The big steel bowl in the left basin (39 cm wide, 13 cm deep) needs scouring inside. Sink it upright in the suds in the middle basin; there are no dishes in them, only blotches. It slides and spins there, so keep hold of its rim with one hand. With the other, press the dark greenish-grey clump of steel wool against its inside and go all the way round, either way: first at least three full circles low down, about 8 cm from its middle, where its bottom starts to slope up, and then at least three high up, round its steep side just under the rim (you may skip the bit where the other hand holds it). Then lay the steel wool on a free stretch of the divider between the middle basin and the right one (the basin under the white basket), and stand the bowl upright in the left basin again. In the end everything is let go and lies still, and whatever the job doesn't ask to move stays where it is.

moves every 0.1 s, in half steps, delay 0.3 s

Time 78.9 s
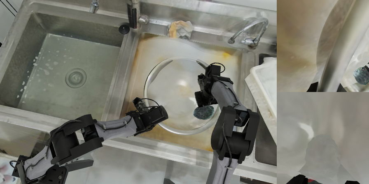C572 R586734310518598497597483516049 L524730291539587531568451555019

R543462594531514486490 L495502512502494500490
R531458597537524491490 L495502512502494500490
R516458595542534493490 L497500511502494500490
R501456601547538496490 L495500512502494500490
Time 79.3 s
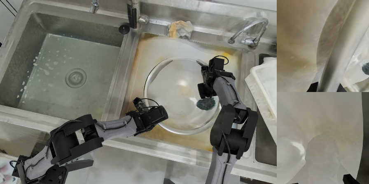C572 R590733320521598506596478515049 L524730291539587531568451555019

R492450614551538499490 L495502512502494500490
R495450611551532499490 L495502512502494500490
R486450613552522501490 L495500512502494500490
R479448619554514503490 L497500511502494500490
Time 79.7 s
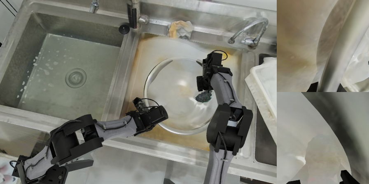C572 R588731331522596514597477500049 L524730291539587531568451555019

R469444630557510504490 L497500511502494500490
R455442631558504508490 L495500512502494500490
R446438629559502512490 L495500512502494500490
R436434630562498515490 L496502509502494500490
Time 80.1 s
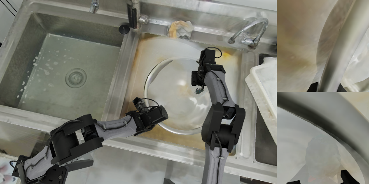C572 R582732338521596521598481490049 L524730291539587531568451555019

R426432622558496518490 L496502509502494500490
R420432614555494521490 L496502509502494500490
R414434607552494524490 L496500507502494500490
R406440594544492528490 L496502507500494500490
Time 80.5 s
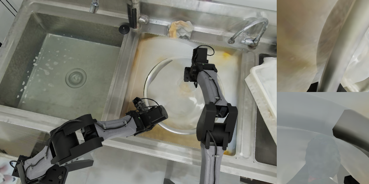C572 R573732344516594529599487489049 L524730292539587531568451555019

R401446581539490529490 L496502507500494500490
R397450572535488530490 L496502507500494500490
R392448561529488532490 L497502505
R385444552525486535490 L497502505
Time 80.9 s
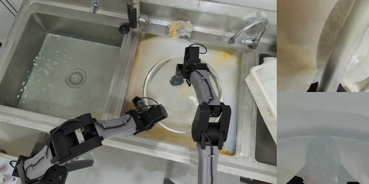C572 R560731349505593538599499490049 L524730293539587531567450555019

R383446542520486536490 L497502505
R385448525511486534490 L497502503
R383448509502486532490
R381452495494486533490
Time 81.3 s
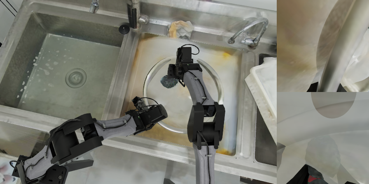C572 R548732349493592537599510493049 L524730293538587531567450555019

R384458476488486532490
R391466460483486531490
R398470450481488530490
R421478440477490524490
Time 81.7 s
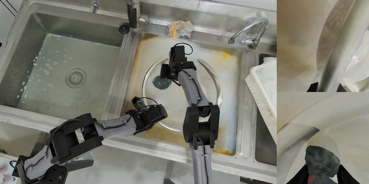C572 R537730346483594531598520493049 L523730293538587533565450557019

R434484426473494525490
R432490410468494527490
R444490409469494523490
R454476425475494517490
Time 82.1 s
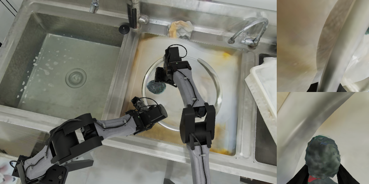C572 R530732339477595520597525493049 L523730293538587533565450557019

R460484417473492515490
R474498414471492507490
R488510412471492501490
R501514415474490496490
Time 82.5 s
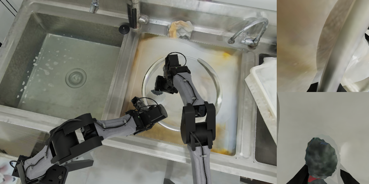C572 R530739328475597507596526488049 L523730293538587533565450558019

R514510412479490491490
R525506411482488488490
R532502417486486487490
R545496418485486489490
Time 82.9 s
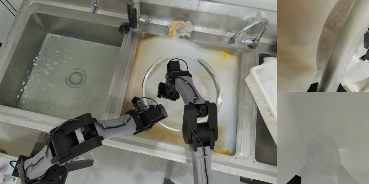C572 R534744318478597496596521483049 L523730293538587533565450557019

R560496410480486493490
R569496398472486495490
R575470384465484492490
R574438378462482489490
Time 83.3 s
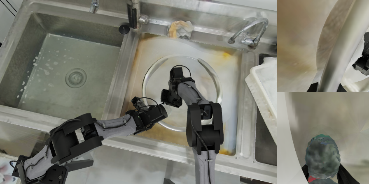C572 R539745310480598495597518483049 L523730293538587533565450557019

R591416380462480479490
R571424399466482480490
R583420413469482477490 L497500503
R589434436475484473490 L497500505
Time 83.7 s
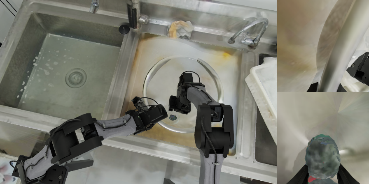C572 R549744300483598487598515484049 L524730293538587531567450555019

R603442449479484468490 L497500505500494500490
R612452461483486465490 L497500505500492500490
R612456479489486466490 L497500505500492500490
R611456496495486466490 L495500505500490500490
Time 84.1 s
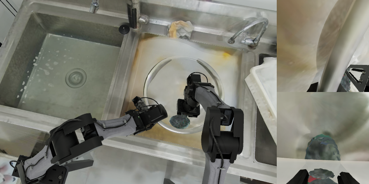C572 R559739294493598481599505486049 L524730293539587531568450554019

R613456512501486465490 L494500508500488500490
R613458529508488465490 L494500508500488500490
R612458543512488466490 L492500508500486500490
R609460555514490467490 L492500508500486500490
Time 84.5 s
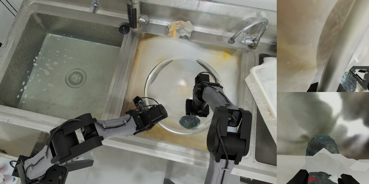C572 R572738295504598481599493488049 L524730292540587530569450553019

R598460568519494470490 L494500508500486500490
R588464577522498474490 L492500508500486500490
R577470581523500478490 L492500508500486500490
R564470587528510478490 L492500508500486500490
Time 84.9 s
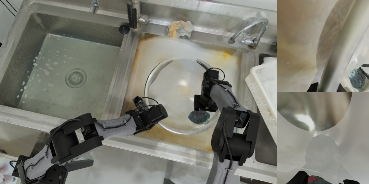C572 R584735302515598490598484489049 L524730292540587530569450553019

R554466591532520481490 L492500508500486500490
R537462596537530484490 L492500508500486500490
R528458600542538485490 L492500508500486500490
R520460609545536489490 L492500508500488500490
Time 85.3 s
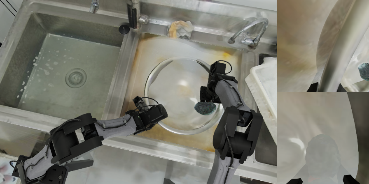C572 R591732313522598500596478485049 L524730292540587530569450553019

R510460613547532490490 L492500508500488500490
R508460620549528490490 L492500508500488500490
R499456626552520493490 L493500506500488500490
R492452630554514494490 L493500506500488500490
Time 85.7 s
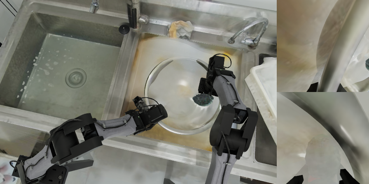C572 R590731324523597509593480470049 L524730292540587530569450553019

R487448633557508498490 L494500508500488500490
R472446633558504502490 L492500508500488500490
R463442636559502505490 L493500506500490500490
R459440630558500508490 L495500503500492500490
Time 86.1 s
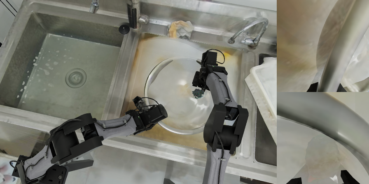C572 R584732333523596517592484463049 L524730292540587530568450553019

R472440615553500507490 L495500503500492500490
R490446581538502505490 L493500506500492500490
R502452557525502502490 L495500503500494500490
R509458543519502501490 L495500503
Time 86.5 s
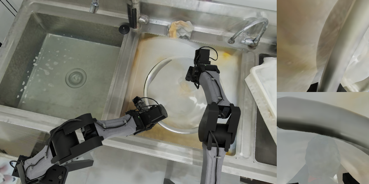C572 R576732342519594529592493462049 L524730293539587531567450555019

R510458541518502499490 L495500503
R510462532515502500490 L495500503
R511464526510500499490 L496500501
R509468520508500500490
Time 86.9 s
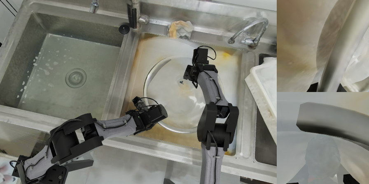C572 R574732344516594531593496462049 L524730293539587531567450555019

R510470516506500500490 L496500501
R511474510502500501490 L495500503
R509476504500500502490 L495500503
R509476504 L495500503
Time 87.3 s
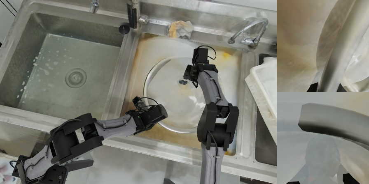C572 R574731344516594531593496463049 L524730293539587531567450555019

R512480505 L496500501
R512478507 L496500501
R513478509 L496500501
R513478509 L496500501
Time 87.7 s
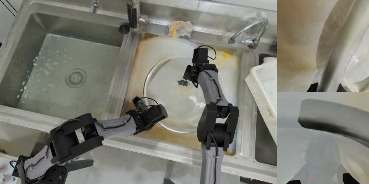C572 R573731343515594529593496463049 L524730293539587531567450555019

R513478509 L496500501
R513478509 L496500501
R513478509 L495500503
R511478510 L495500503
R509478510 L496500501
R507478511
R507478511 L496500501
R507478511 L495500503
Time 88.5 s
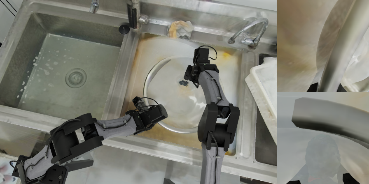C572 R574731343515595529593497462049 L524730293539587531567450555019

R505478511 L497500503
R505478511 L496500501
R505478511
R505478511
R505478511 L496500501
R505478511 L496500501
R505478511
R505478511
R505478511
R503480512
R503480512
R503480512
R502482510
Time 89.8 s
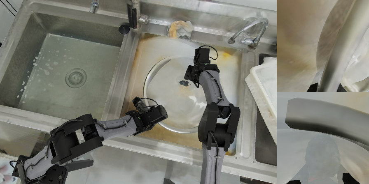C572 R575731343515595529592497462049 L524730293539586532566450555019

R502482510
R502482510
R484478533515498502490
R467472558526498504490
R451468581535498508490
R441464600546498509490
R419472595543496516490
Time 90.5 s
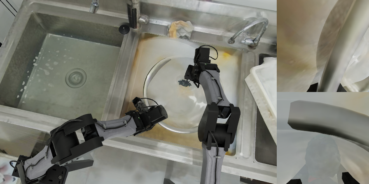C572 R574731343514595529593498462049 L524730293539586532566450556019

R406482584540494521490
R402486575535494524490
R398488559528492528490
R390488547524490529490
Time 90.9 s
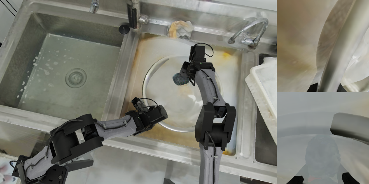C572 R566729349509593537593505464049 L524730293539586533564449558019

R388486537518490530490
R386486521509490529490
R383486509503490526490
R382488497496490526490
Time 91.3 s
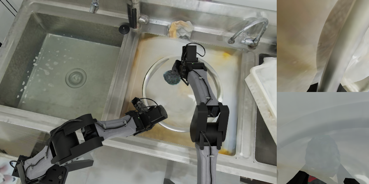C572 R554729351498591541593517467049 L524730293538586533564449558019

R389496477487490522490
R396504458478492520490 L503498497
R402510447473492517490
R415516427469494514490
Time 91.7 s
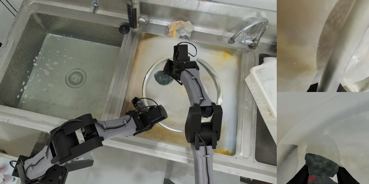C572 R542728350489592537592524468049 L524730293538586533565449557019

R418520407462494512490 L503498497
R420522397460494512490
R432520387459494509490
R443518382460494504490
